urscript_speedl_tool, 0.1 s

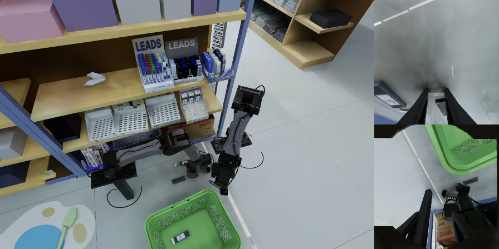R 173 911 392, 0 99 15, -100 -1 5, 64. L 25 1176 502, -11 99 -1, 7 0 -100, 31. Camera 1191, 0 79 62, 100 0 0

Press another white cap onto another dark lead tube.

speedl(in_tool([0.000, 0.000, 0.000, 0.00, 0.00, 0.00]), a=5) # right
rq_move(77) # right
speedl(in_tool([0.036, -0.018, -0.145, 0.04, 0.16, -0.01]), a=5) # left
rq_move(255) # left
